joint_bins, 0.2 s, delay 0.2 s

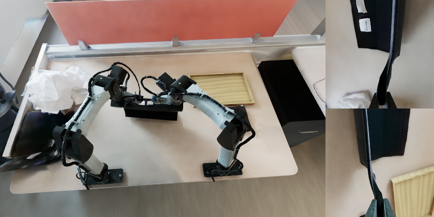R joints 42 106 104 -79 12 -40, 303 -80 197, 26 -4 -97, 95 -14 26, 8. L joints -22 97 93 -71 -3 78, 340 186 196, 26 -5 -96, -95 15 -26, 8. Camera -117 10 956, 47 -3 -88, -6 -100 0

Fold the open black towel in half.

119 137 135 137 132 118 0 131 143 142 136 127 131 0
